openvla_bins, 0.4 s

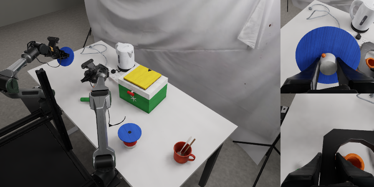R -324 -107 1431, -50 10 86, 73 -50 47, 26. L -478 -234 1391, 27 3 96, 95 16 -27, 30. Camera 1037, 0 -74 -68

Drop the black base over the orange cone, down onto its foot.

128 136 135 129 128 128 29 128 128 128 128 128 128 45
